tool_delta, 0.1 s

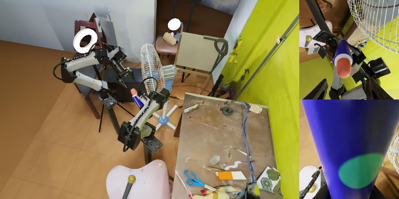R -35 975 545, -46 83 33, 70 11 71, 49. L -123 869 667, 59 59 -55, 80 -49 34, 69. Camera 1127, 0 85 53, 100 0 0

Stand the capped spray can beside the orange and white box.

R523507464485509494457 L501483466498497500501
